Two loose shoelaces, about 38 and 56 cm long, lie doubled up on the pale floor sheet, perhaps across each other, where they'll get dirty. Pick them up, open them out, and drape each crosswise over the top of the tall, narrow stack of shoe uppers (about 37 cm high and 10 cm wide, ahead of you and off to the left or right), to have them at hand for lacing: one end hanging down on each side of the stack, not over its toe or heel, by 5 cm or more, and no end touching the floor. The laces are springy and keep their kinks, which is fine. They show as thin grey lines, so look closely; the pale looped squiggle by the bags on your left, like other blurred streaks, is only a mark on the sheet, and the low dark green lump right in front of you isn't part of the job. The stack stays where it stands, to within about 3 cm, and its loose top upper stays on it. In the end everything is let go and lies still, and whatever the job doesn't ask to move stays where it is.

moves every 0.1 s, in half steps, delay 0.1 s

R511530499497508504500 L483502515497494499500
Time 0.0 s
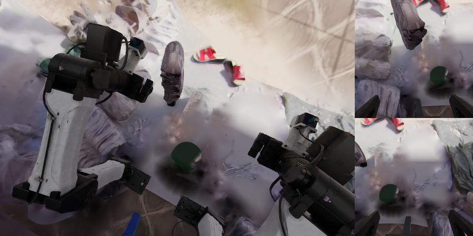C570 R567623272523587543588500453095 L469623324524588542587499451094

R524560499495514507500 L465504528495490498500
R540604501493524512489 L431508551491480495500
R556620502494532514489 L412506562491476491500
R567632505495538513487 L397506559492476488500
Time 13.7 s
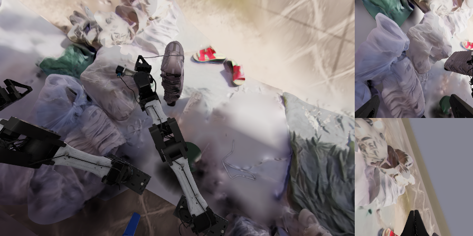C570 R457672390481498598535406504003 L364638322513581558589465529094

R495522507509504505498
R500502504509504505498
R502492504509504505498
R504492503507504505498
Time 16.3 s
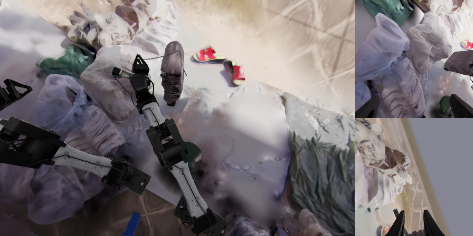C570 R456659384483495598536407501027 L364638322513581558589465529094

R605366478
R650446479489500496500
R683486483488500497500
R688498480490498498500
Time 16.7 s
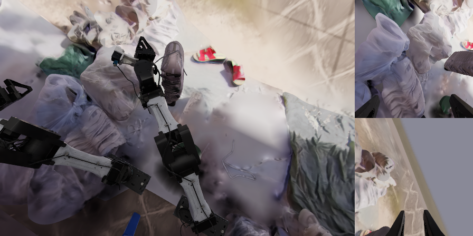C570 R466636381484490598537407497027 L364638322513581558589465529094

R675482471499494503500
R658458464505490506500
R652442460510488506500
R646446454512486506500
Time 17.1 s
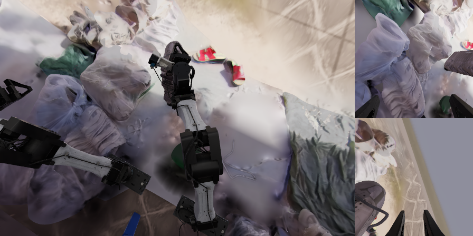C570 R503642379489499599535406503027 L364638322513581558589465529094

R647462447512488506500
R626494435497494517500
R600516427483500528500
R567534419467506542500
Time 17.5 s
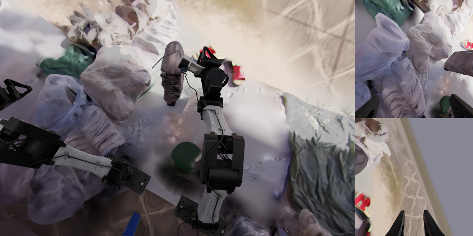C570 R530643373491499600539408503027 L364638322513581558589465529094

R546542416461510552500
R541566409453516558500
R545590405445522562500
R551612400440526564500
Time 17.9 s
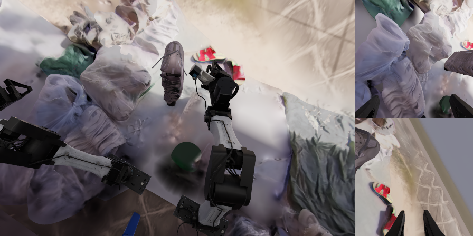C570 R537651362495515599558420515027 L364638322513581558589465529094

R554620396437528564500
R552618395441536562500
R548616392442544559500
R544614390446550557500
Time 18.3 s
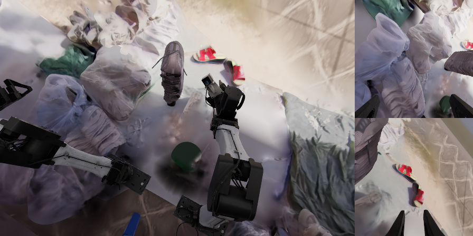C570 R544666350501539592577441524027 L364638322513581558589465529094

R544612390446552555500
R548610388447556552500
R549608385447558552500
R545612383445558551500
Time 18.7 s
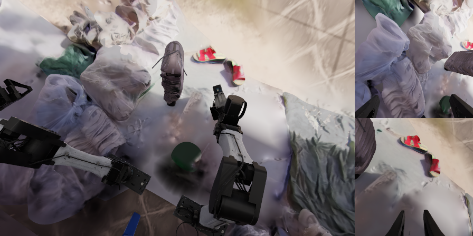C570 R551682337508562578593468516027 L364638322513581558589465529094

R542622380443558552500
R537630380444562549500
R533632380444566545500
R531618385448568540500
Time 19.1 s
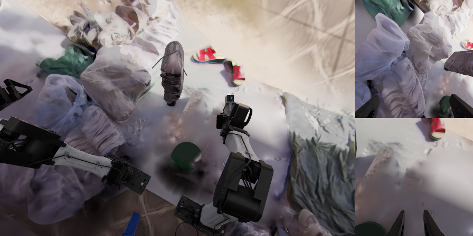C570 R559700322512582556599492490027 L364638322513581558589465529094

R532606391451570537500
R536600396452574534500
R536598396452574534500
R532598391451574532500
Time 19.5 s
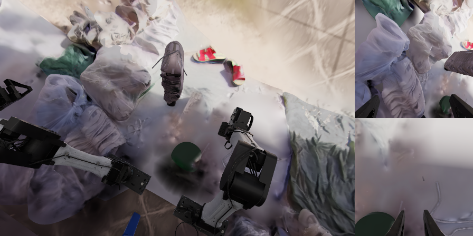C570 R565716309512594532591502459027 L364638322513581558589465529094

R529598386449574533500
R525600386453566532500
R519604388458556529500
R512598396470538521500
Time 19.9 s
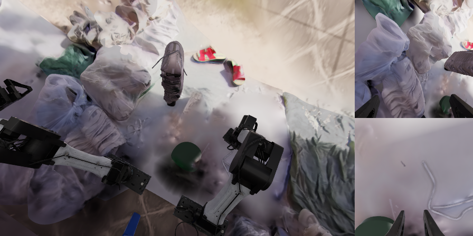C570 R572730300508599513574503433027 L364638322513581558589465529094

R505592409478522515500
R502572430486512509500
R500556445492506506500
R492534455492504506500
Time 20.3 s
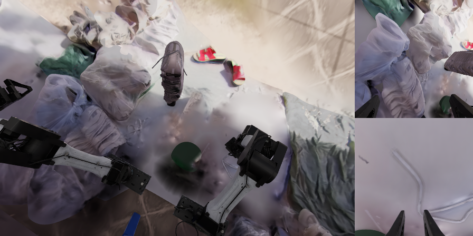C570 R576746288502600502563500422027 L364638322513581558589465529094

R488518461492502506500
R484508463490500507500
R482506462488500508500
R480506459486500509500
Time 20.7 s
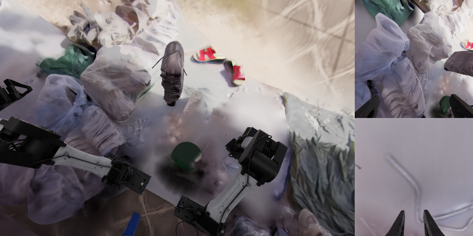C570 R577748288504600504562501422027 L364638322513581558589465529094

R480506459486500509500
R482506462488500508500
R485504469490500507500
R491502482494500505500
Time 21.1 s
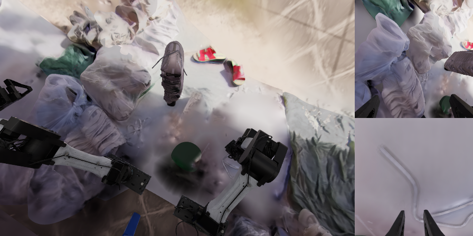C570 R576749285502600501562500422027 L364638322513581558589465529094

R495500494
hold
hold
hold
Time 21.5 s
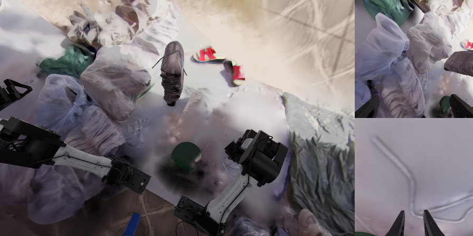C570 R575749283500600499562499422027 L364638322513581558589465529094

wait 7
R500506504
R500512504
R498516505
R499518507504502498500
R501518511
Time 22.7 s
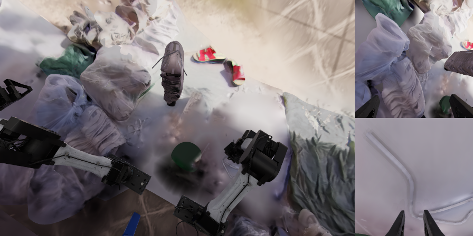C570 R574751283499600498562499422027 L364638322513581558589465529094

R502514514505502496500
R502514513
R504514513
R504516513
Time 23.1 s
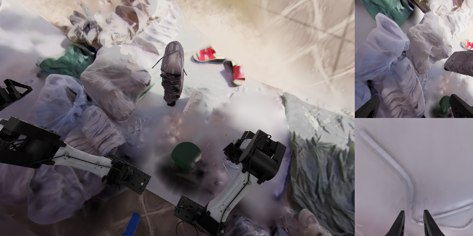C570 R574753282500600498562499422027 L364638322513581558589465529094

R503518512
R502518513
R501518511
R502518513
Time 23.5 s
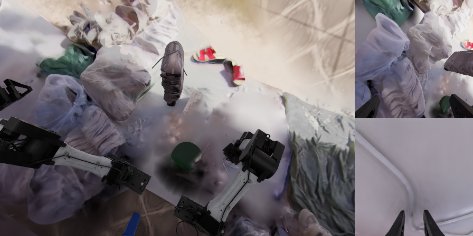C570 R574756282500600498562499422027 L364638322513581558589465529094

R501518511
R501518511
R500500500500500500500
hold
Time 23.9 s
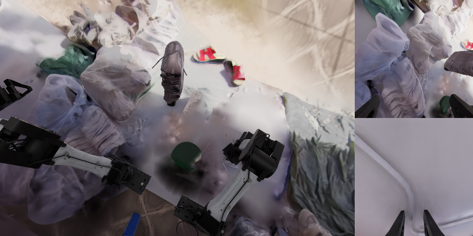C570 R574757282499600497562498422027 L364638322513581558589465529094

hold
hold
R501500502502500499472
R501500502502500499472
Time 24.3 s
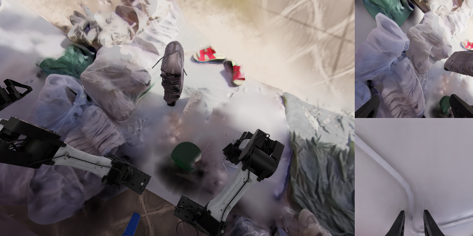C570 R574757282499600497562499422019 L364638322513581558589465529094

R501464502505496496489
R500430500506492495500
R501382502510488493500
R513346518517484489500
